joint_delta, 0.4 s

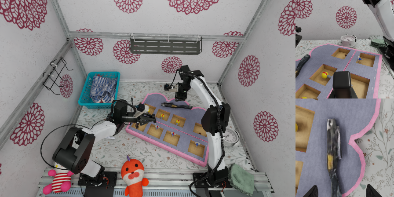R joints 15 130 130 -75 -9 -67, 469 -148 158, 23 20 -95, 97 -13 21, 60. L joints -24 86 39 33 63 11, 262 20 210, 3 -99 -13, -100 -3 0, 16. Camera -147 49 876, 64 0 -77, 1 -100 1

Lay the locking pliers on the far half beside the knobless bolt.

R495505512443494500501 L500500500500500500484
